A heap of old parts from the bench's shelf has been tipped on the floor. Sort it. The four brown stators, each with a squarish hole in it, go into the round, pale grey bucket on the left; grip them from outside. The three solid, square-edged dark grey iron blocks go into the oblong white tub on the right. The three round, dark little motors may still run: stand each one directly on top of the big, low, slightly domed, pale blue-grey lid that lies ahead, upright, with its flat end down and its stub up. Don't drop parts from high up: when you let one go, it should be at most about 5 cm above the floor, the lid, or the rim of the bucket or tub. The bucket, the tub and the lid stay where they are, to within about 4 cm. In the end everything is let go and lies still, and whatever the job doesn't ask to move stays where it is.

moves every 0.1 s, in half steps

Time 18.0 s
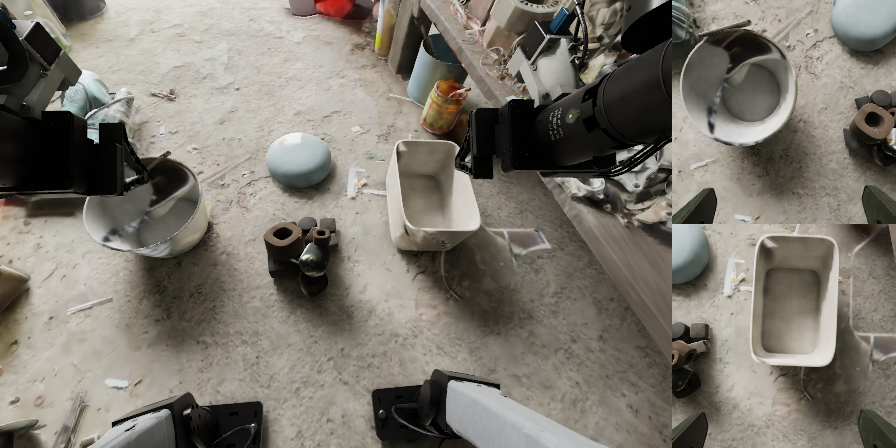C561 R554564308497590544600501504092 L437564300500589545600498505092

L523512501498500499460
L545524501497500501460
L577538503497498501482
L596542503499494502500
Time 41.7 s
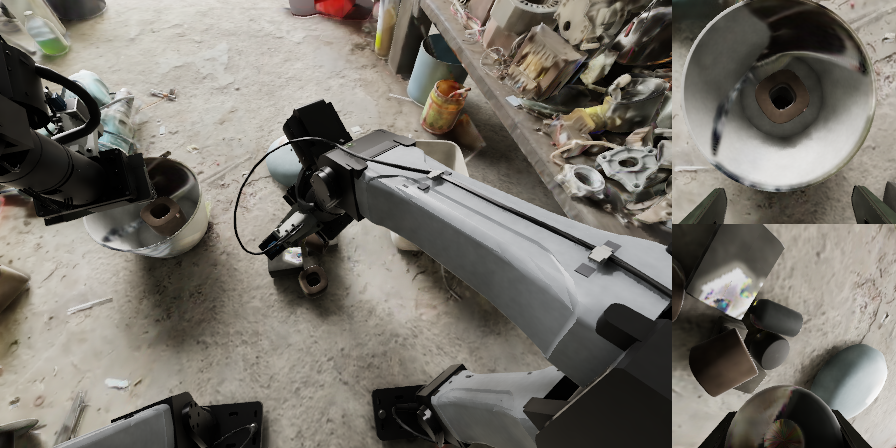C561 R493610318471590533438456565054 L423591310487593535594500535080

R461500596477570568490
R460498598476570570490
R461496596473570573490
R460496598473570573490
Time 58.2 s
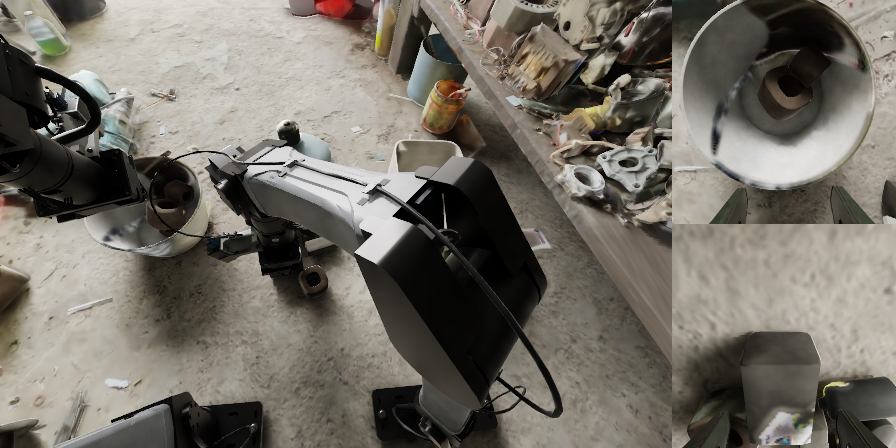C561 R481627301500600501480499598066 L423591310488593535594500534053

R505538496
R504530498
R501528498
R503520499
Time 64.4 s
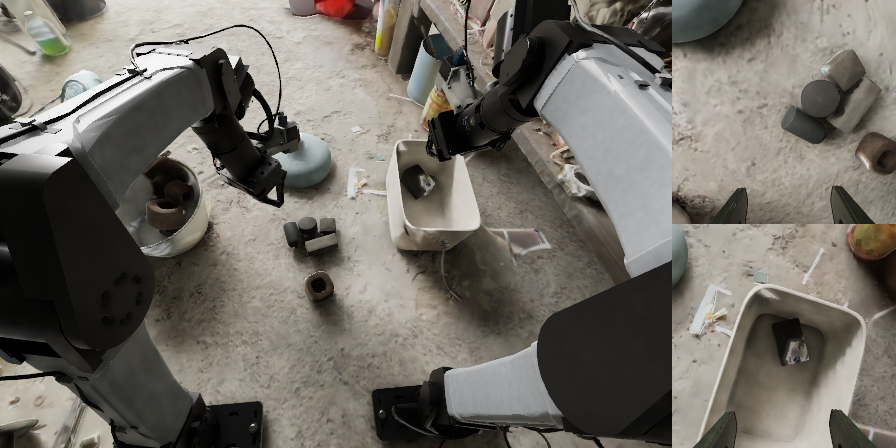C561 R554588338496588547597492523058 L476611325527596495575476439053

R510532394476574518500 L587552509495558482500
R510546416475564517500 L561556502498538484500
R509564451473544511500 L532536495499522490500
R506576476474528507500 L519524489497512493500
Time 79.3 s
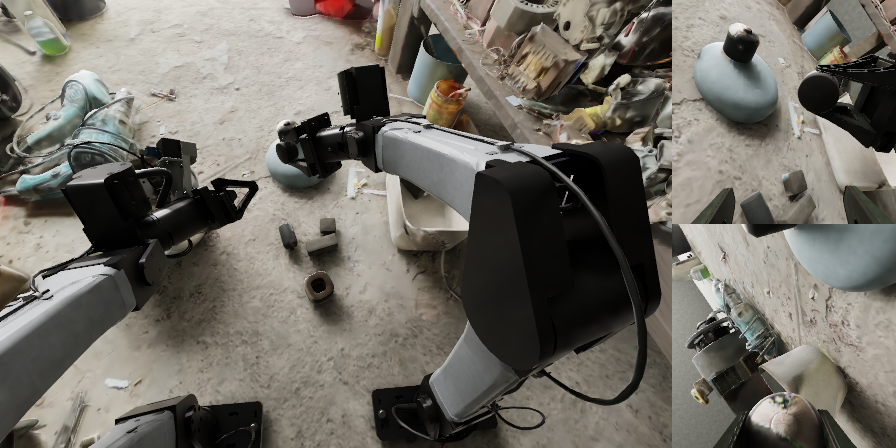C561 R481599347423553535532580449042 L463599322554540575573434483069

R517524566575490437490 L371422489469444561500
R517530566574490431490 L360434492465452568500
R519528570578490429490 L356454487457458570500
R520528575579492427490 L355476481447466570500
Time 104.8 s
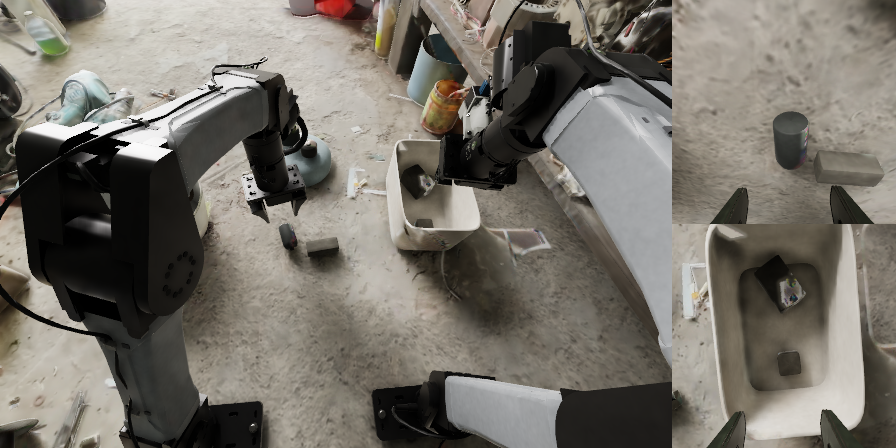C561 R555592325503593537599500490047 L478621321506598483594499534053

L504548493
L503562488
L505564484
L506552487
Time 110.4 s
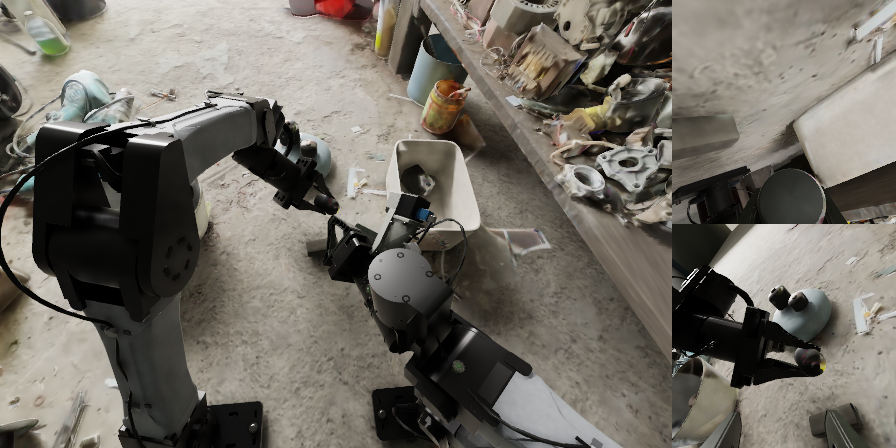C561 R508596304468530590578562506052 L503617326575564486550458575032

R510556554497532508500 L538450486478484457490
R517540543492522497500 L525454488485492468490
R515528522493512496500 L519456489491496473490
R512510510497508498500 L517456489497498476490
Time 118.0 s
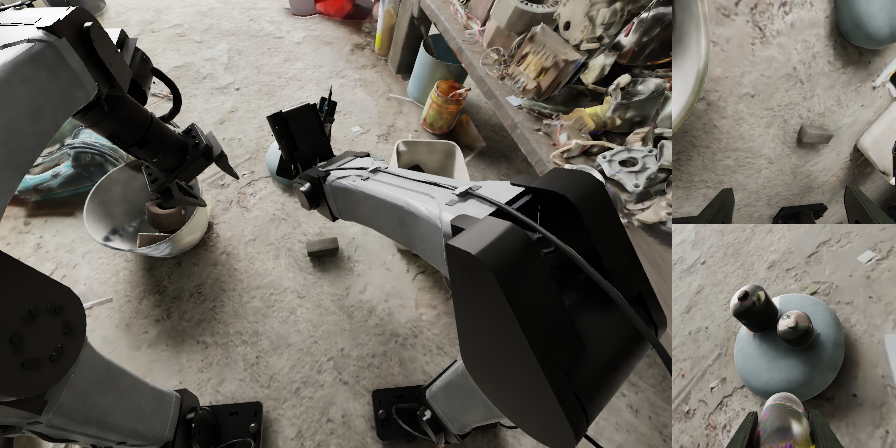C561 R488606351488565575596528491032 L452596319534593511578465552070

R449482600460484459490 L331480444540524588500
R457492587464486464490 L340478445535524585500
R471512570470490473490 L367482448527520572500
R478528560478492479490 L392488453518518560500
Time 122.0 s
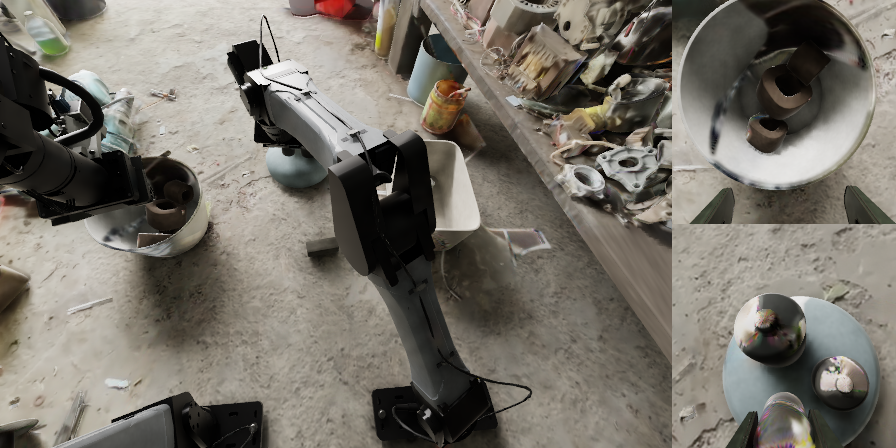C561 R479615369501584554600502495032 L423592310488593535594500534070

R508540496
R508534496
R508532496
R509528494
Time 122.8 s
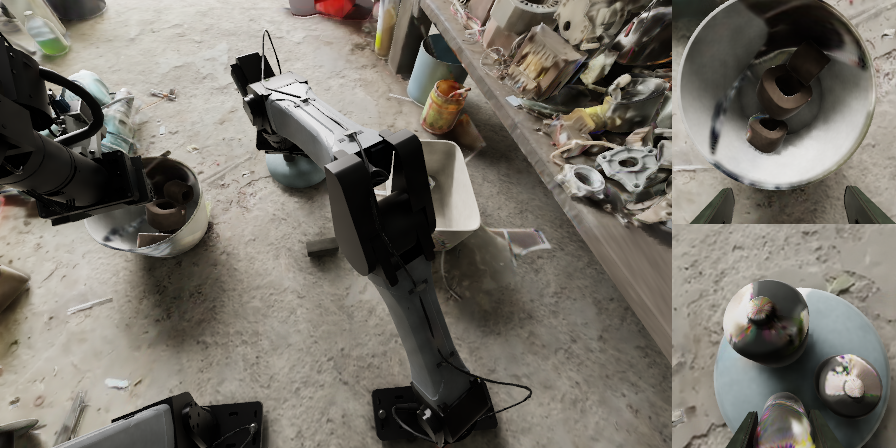C561 R479619369501585553600501496032 L423592310488593535594500534070

R507514497497502498514
R507514497498502499512
R508514496
R510516492495502497500
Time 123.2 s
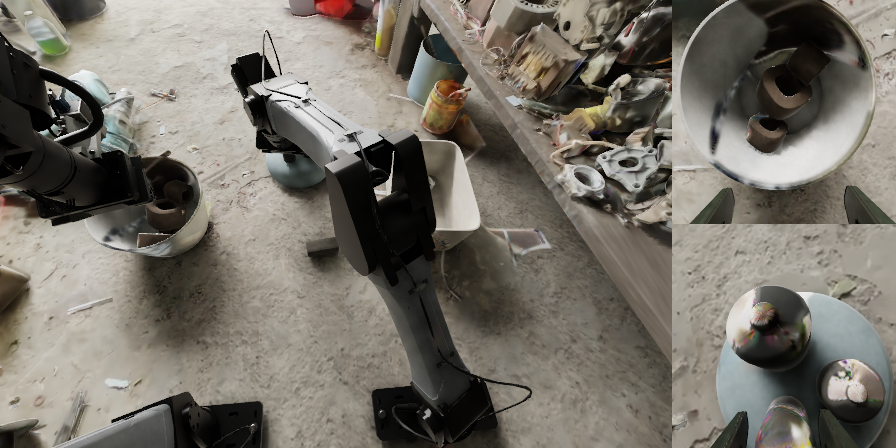C561 R478619370501584554600502495044 L423592310488593535594500534070

R510514492495500497500
R507492493
R505470492
R502440494499494497500
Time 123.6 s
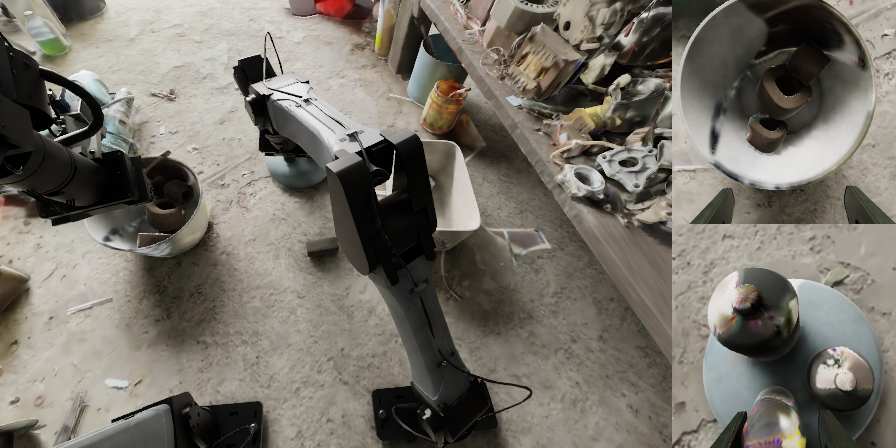C561 R480619367503587550600499495044 L423592310488593535594500534070

R498414496503488499500
R504424476500466493500
R511442454496444488500
R521460425489422483500
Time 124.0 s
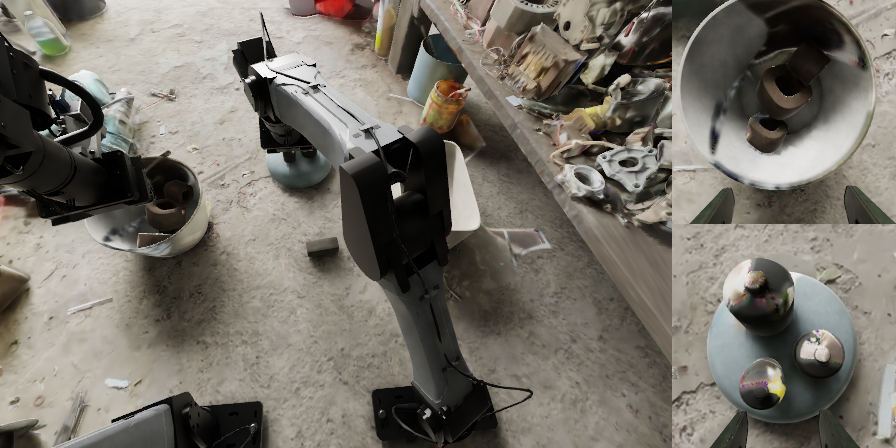C561 R483612362501588547599493511044 L423592310488593535594500534070

R519476412486408481500
R517492398481400478500
R513500393477394477500
R511502392477392480500
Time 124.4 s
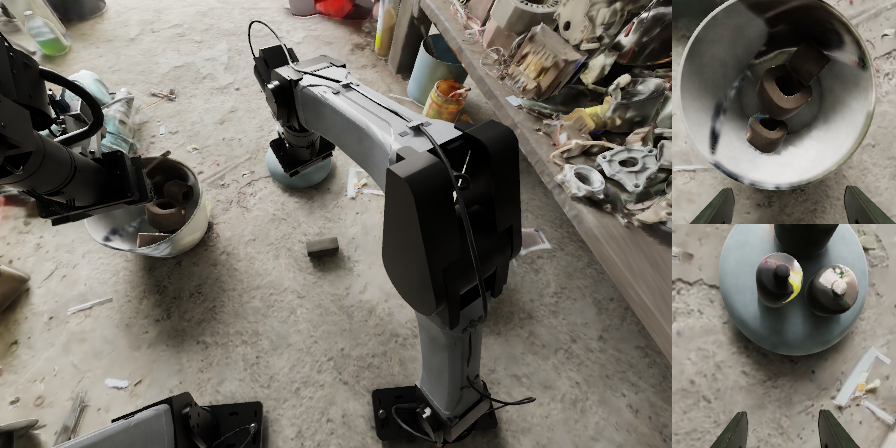C561 R490612346495594534582485555044 L423592310488593535594500534070

R514500392477392480500
R514498395479392481500
R514498395479392484500
R514500395479392484500
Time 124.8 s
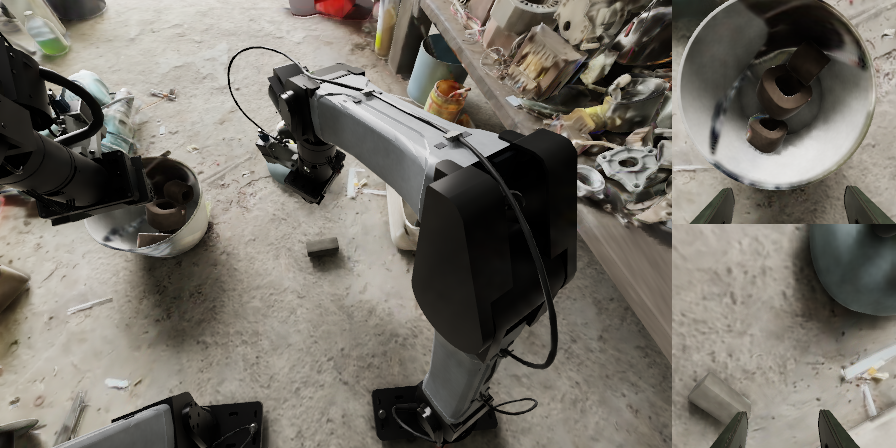C561 R496613329495598517543487589044 L423592310488593535594500534070

R513502393478392486500
R510510404480398487500
R505518412481404490500
R493534438484428495500
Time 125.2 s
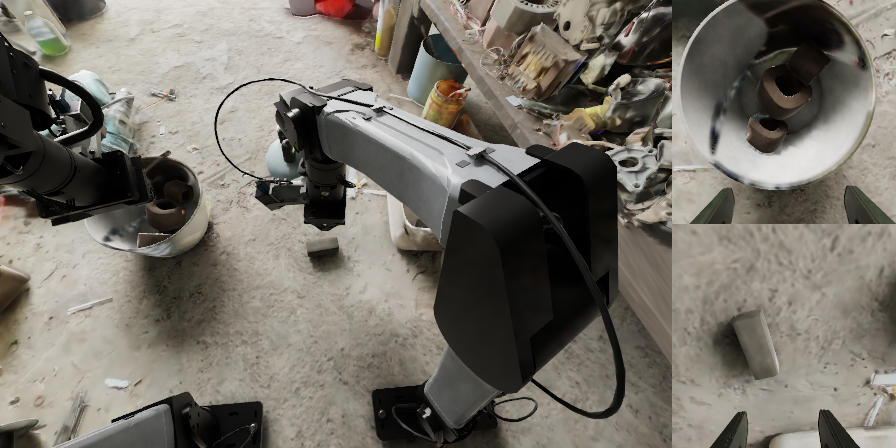C561 R501615316501600504498496600044 L423592310488593535594500534070

R488548461489450498500
R488536475493470503500
R485518483495482504500
R484506487497488505500
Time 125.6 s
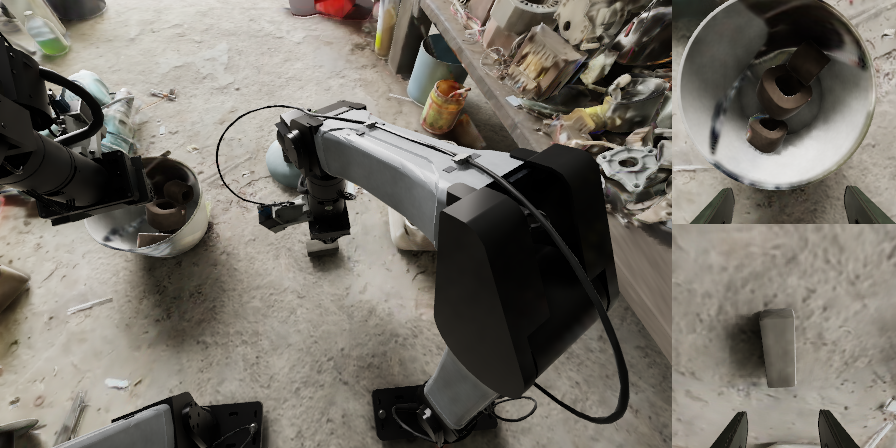C561 R502620312502600502484499599044 L423592310488593535594500534070

R482502491497492505500
R482502491497492505500
R482502491497494505500
R485502490497494505500
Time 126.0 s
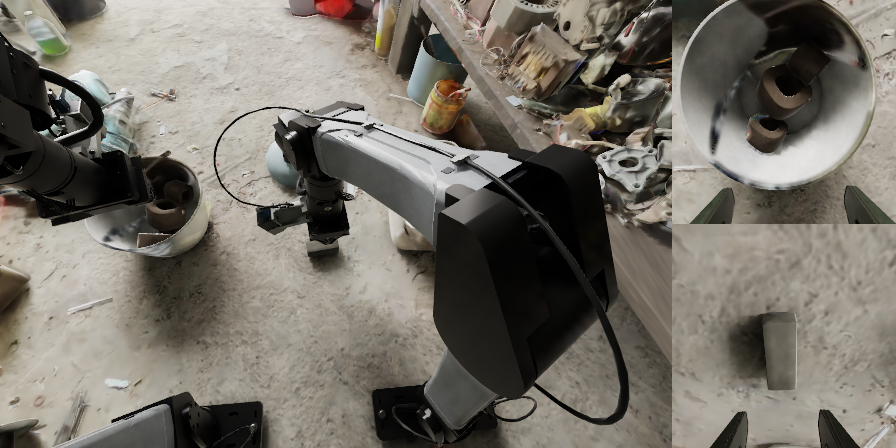C561 R501620312502600501482499598044 L423592310488593535594500534070

R488502492497496505500
R492502495
R495502497
hold
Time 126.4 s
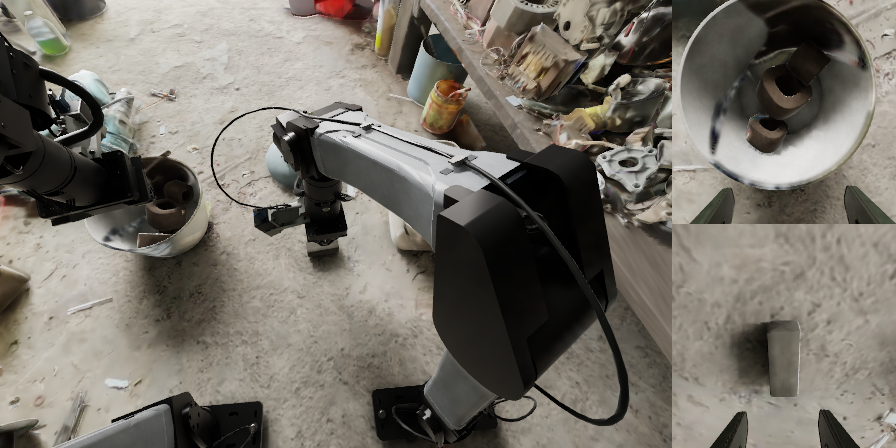C561 R500620311500600500480500598044 L423592310488593535594500534070

hold
hold
hold
R502524501
R500546500
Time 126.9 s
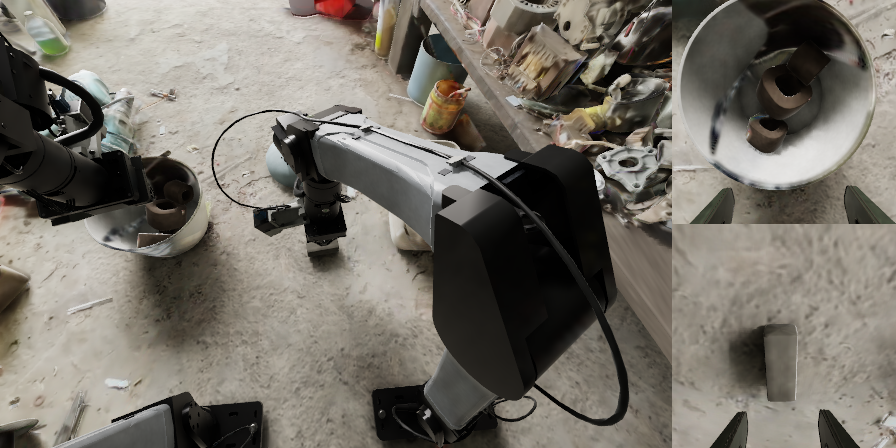C561 R499622312499600502480498598044 L423592310488593535594500534070

R503562495
R504568493495500497500
R506562494493500496500
R506554494493500496500
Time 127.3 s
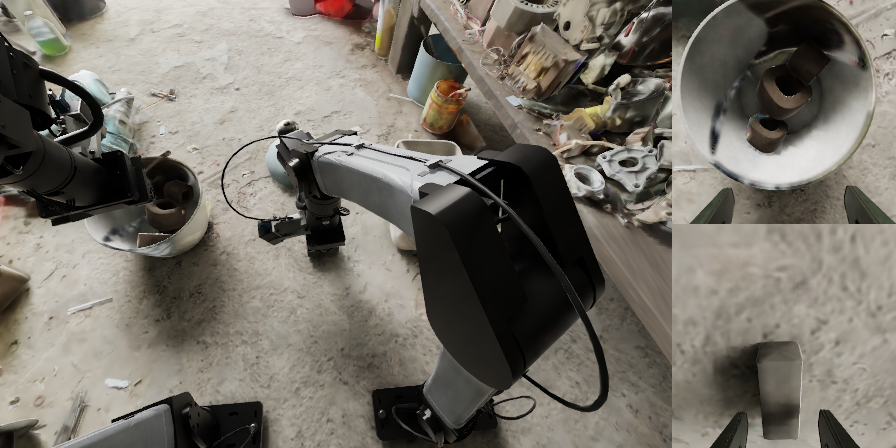C561 R499630312498600502480497598044 L423592310488593535594500534070

R505546496493500496500
R505544496495500497500
R505534496495500497500
R506524494495500497500
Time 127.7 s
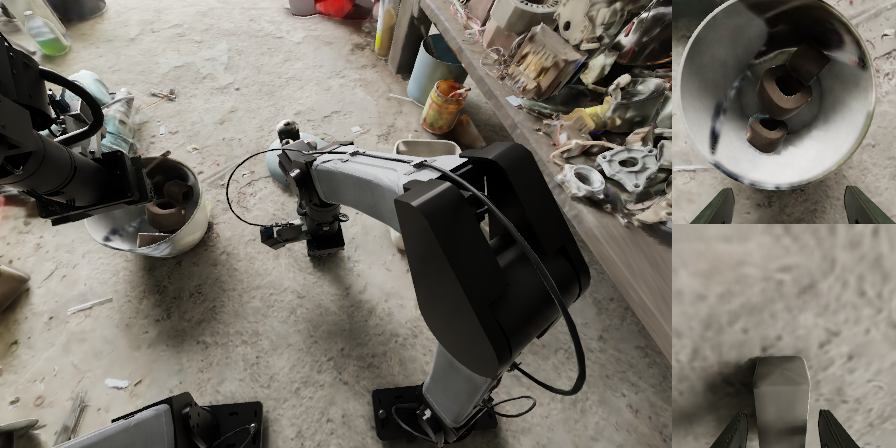C561 R499635312499600502480498598044 L423592310488593535594500534070

R505516496495502497460
R504516498495502497460
R504514498498502496474
R504514498498502496474
R504514498496502495473
R504502498
R504488498
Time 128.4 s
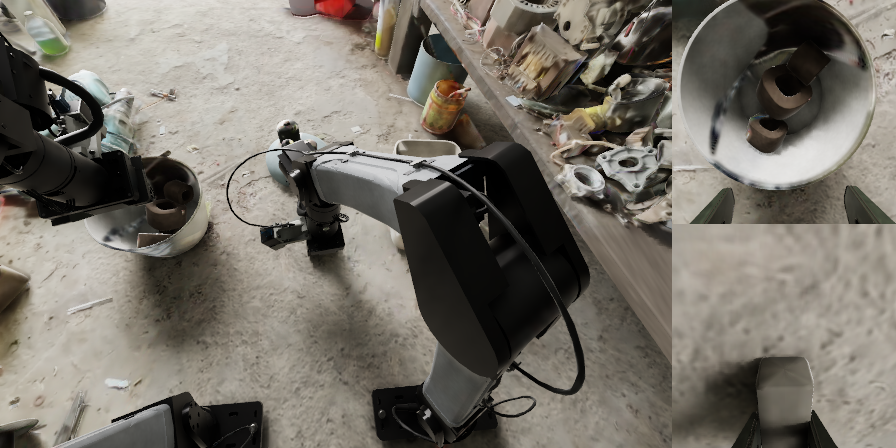C561 R499635311499600501480498598027 L423592310488593535594500534070

R503462499
R502436501
R495418511
R483404530514500507490
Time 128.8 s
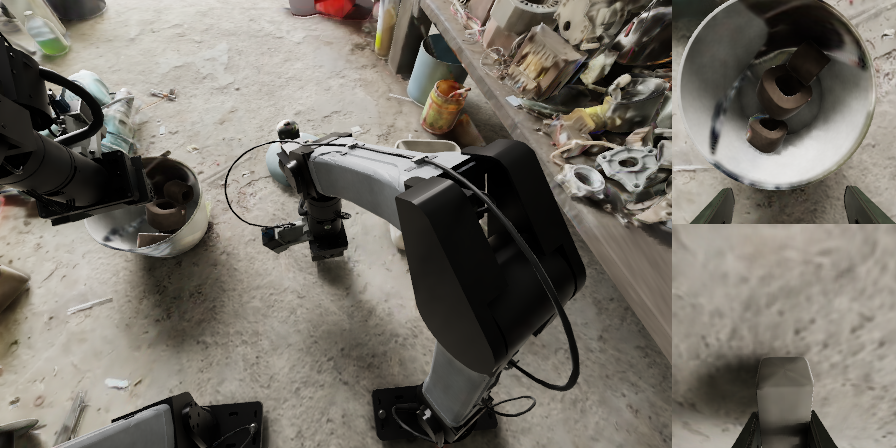C561 R501631308504600494480507598027 L423592310488593535594500534070

R483418530516500508490
R486434525516500508490
R488444521516502508490
R488446521516502508490
R488444521516500508490
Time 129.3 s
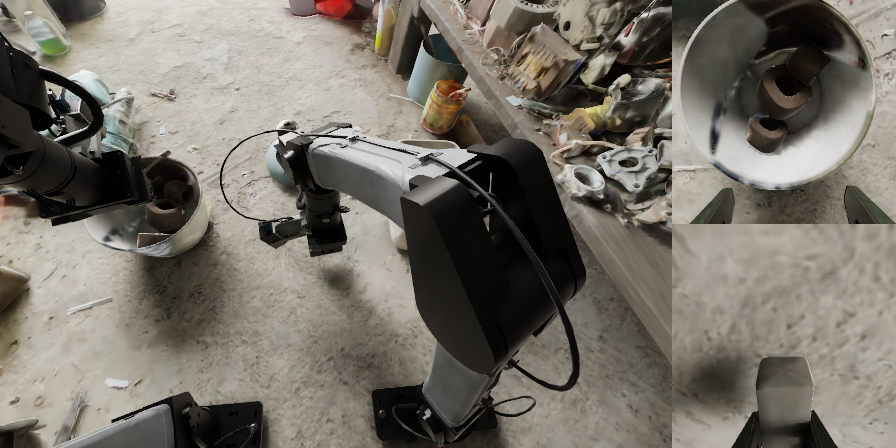C561 R501628309503600494480507598027 L423592310488593535594500534070

R488444521516500508490
R490450519514500507490
R493466514511500505490
R498486506
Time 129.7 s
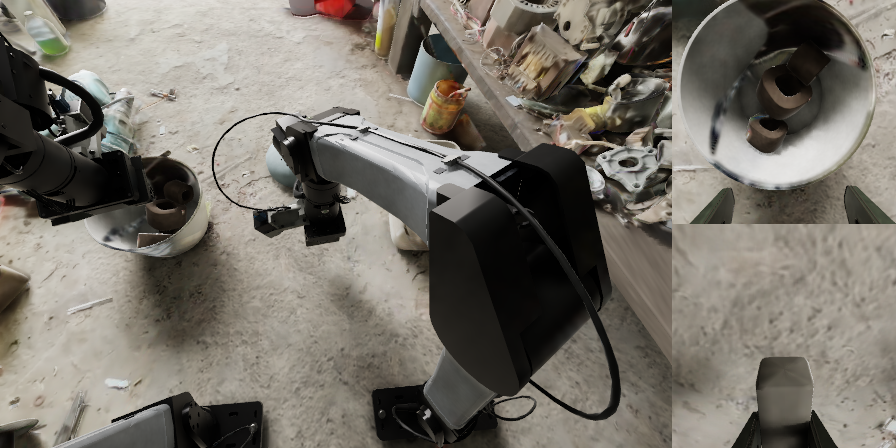C561 R499622311499600501480499598027 L423592310488593535594500534070

hold
hold
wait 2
R514476507504502501490
R529450514509504501490
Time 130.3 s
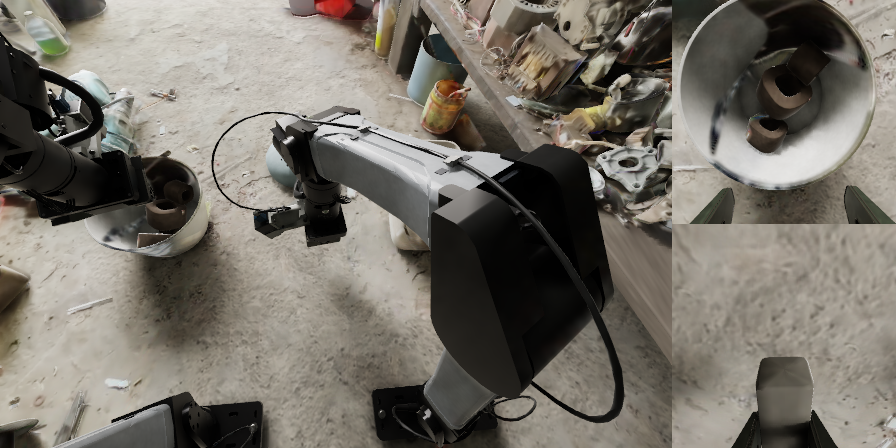C561 R500620310501600500480500598027 L423592310488593535594500534070

R540404526519504503490
R547368538531504508490
R566350548535500509490
R581352551532498506490
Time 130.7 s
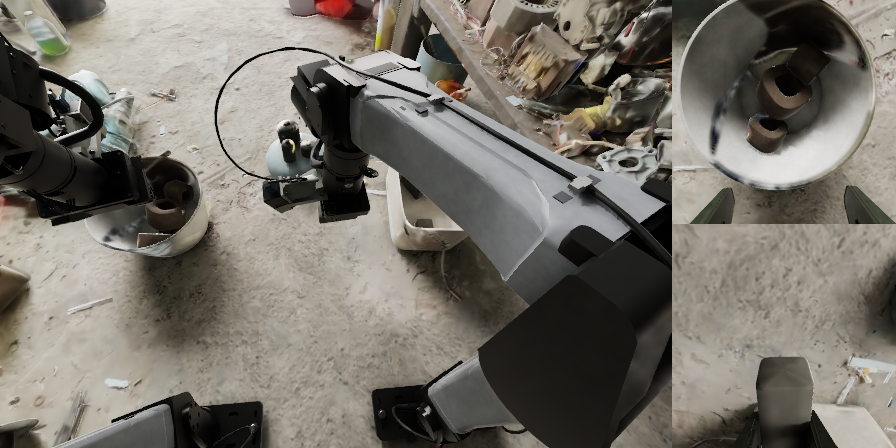C561 R508600315497599513483487598027 L423592310488593535594500534070

R612404566518496502490
R632454580508494498490
R647496582497492498490
R648522581488488497490
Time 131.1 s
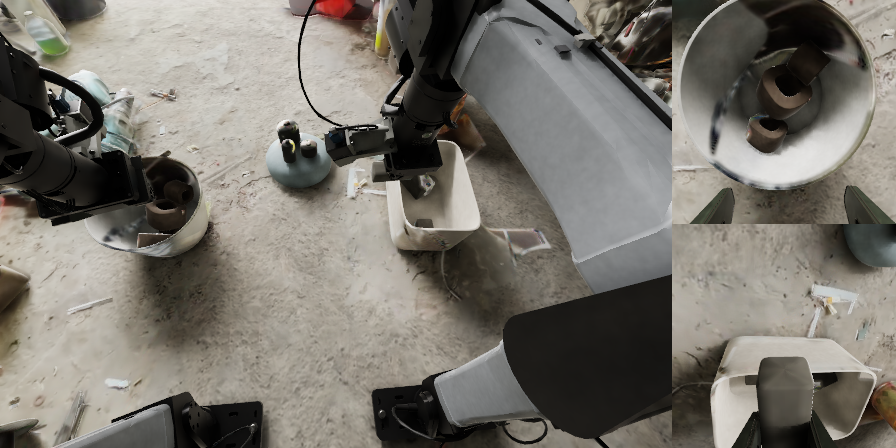C561 R532587326499598520488480597027 L423592310488593535594500534070

R639560577477484499490
R632582572471482497490
R595630553468482498490
R561668535468484498490
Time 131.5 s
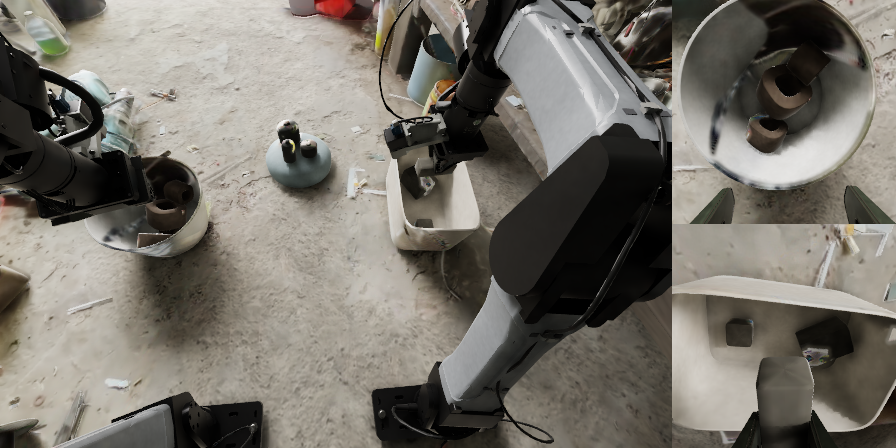C561 R553599337501600508486493599027 L423592310488593535594500534070

R527670513474488500490
R511664490477492502490
R503620481484494502490
R499582483489494502490
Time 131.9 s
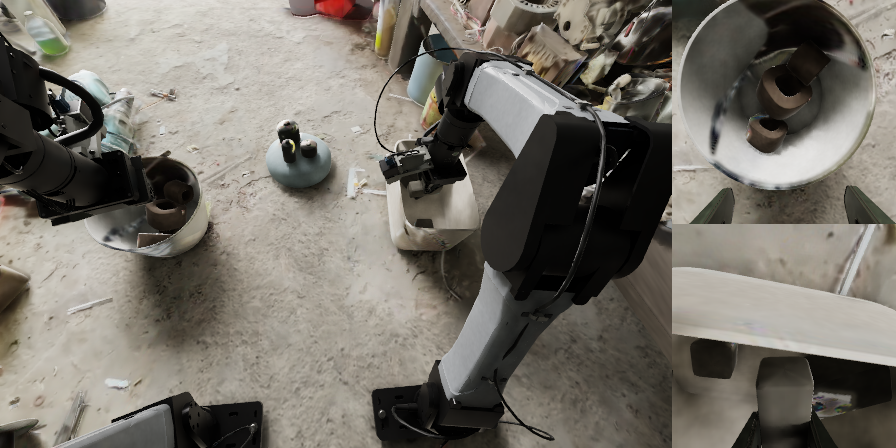C561 R554618339501600502482498598027 L423592310488593535594500534070

R500554486492496502514
R503540488492498502513
R503536485490498501511
R501536484489498502500
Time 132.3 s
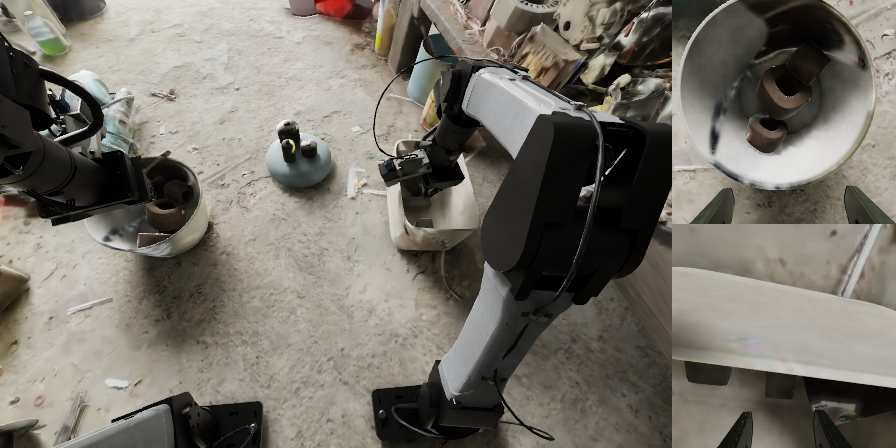C561 R554620339501600503482497598038 L423592310488593535594500534070

R504536483489498502500
R503536485489498502500
R505516484490498501500
R508492488490500501500
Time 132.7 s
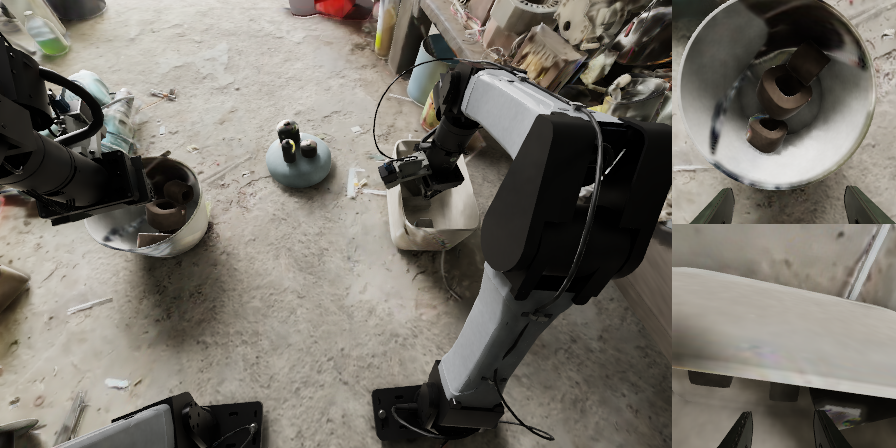C561 R554621338501600501481499598038 L423592310488593535594500534070

R503446492494500501500
R500404507
R496390517506498502500
R493394517509498501500
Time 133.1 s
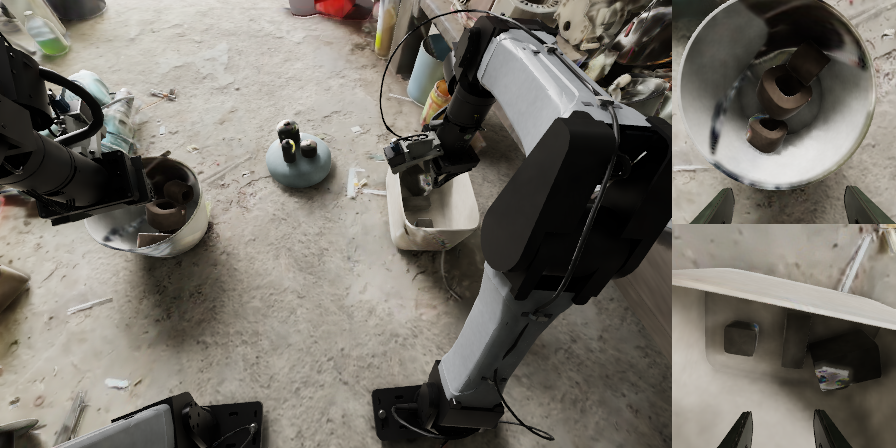C561 R554605337501600499481501598038 L423592310488593535594500534070

R497440512506498502500
R497480512
R497504505
R497506505
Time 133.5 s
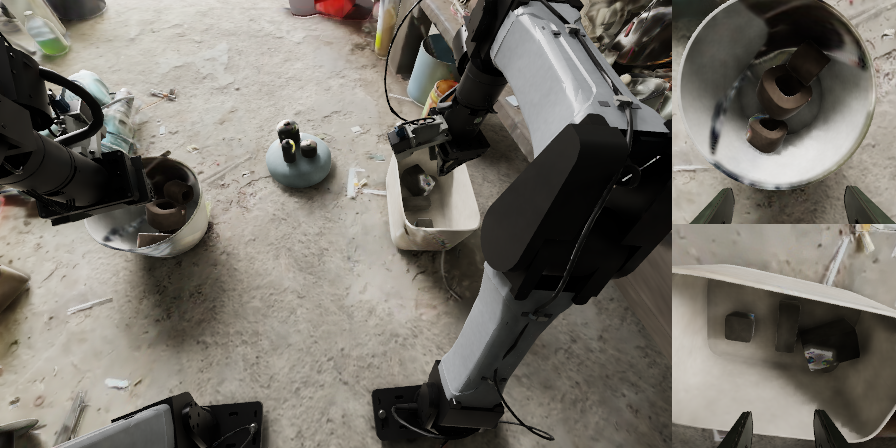C561 R554599338501600502480498598038 L423592310488593535594500534070

R497506505
R497506505
R498506503
R496504502
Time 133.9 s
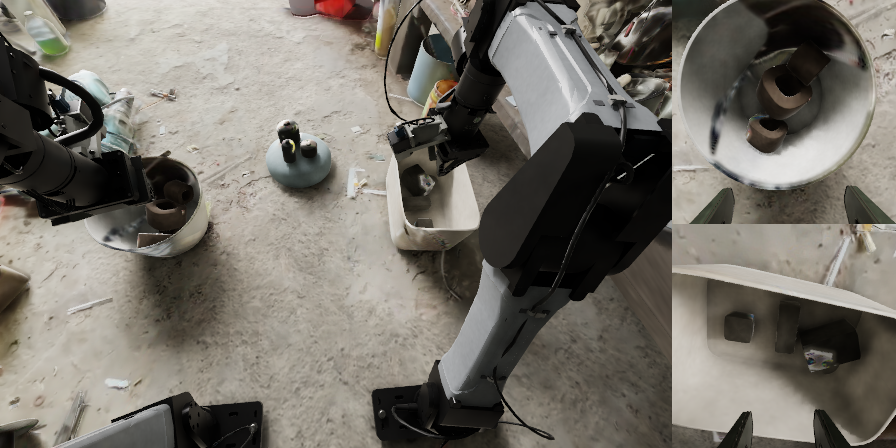C561 R554600338501600501480499598038 L423592310488593535594500534070

hold
hold
hold
hold
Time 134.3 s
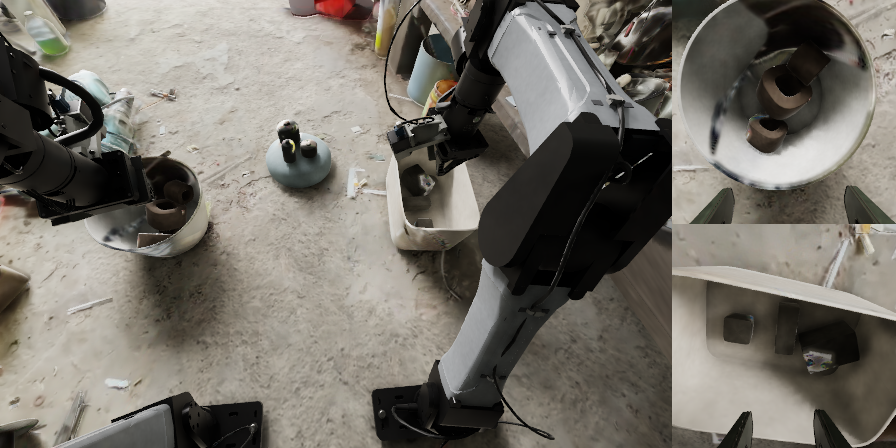C561 R554600338500600501480499598038 L423592310488593535594500534070

hold
hold
hold
hold
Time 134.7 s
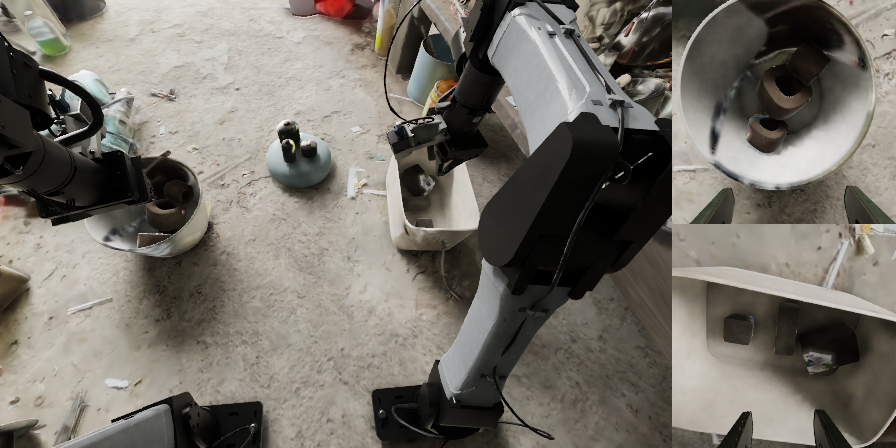C561 R554600338500600501480499598038 L423592310488593535594500534070

hold
hold
hold
hold
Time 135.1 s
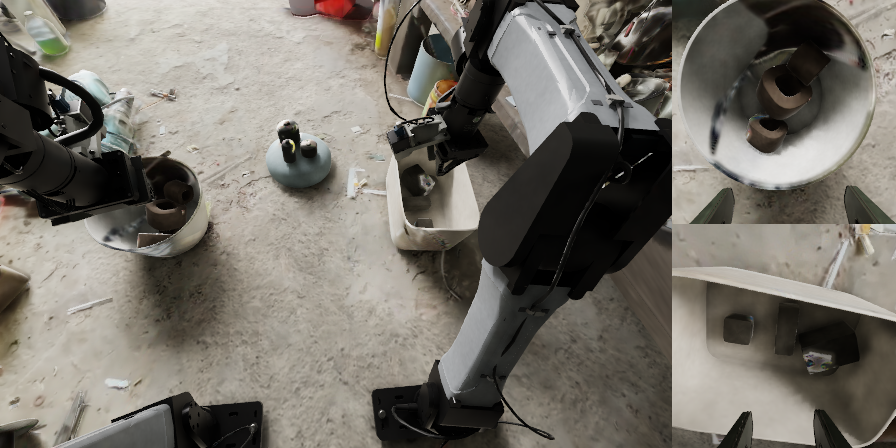C561 R554600338500600501480499598038 L423592310488593535594500534070

hold
hold
hold
